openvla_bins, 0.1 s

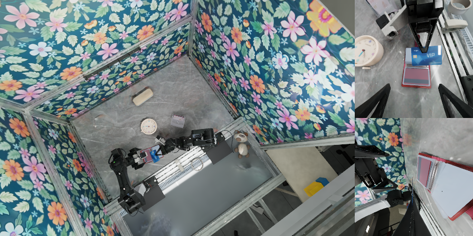R -149 265 1289, -83 51 24, 32 8 94, 1. L -251 273 1250, 58 -11 81, 38 91 -15, 94. Camera 1388, 0 -21 -98

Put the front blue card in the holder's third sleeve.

124 130 129 128 128 128 1 128 128 128 128 128 127 255
